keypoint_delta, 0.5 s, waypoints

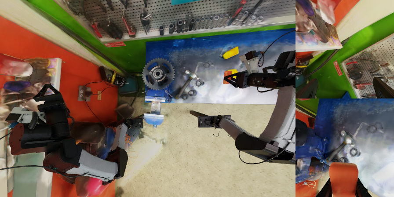R 295 600 125, -56 78 29, 83 51 25, 35. L -445 335 32, -55 27 79, 45 -70 55, 91. Camera 826, -20 98 4, 98 20 0

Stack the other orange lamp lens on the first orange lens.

R434463507480468495444457509 L532528512546451506559498563
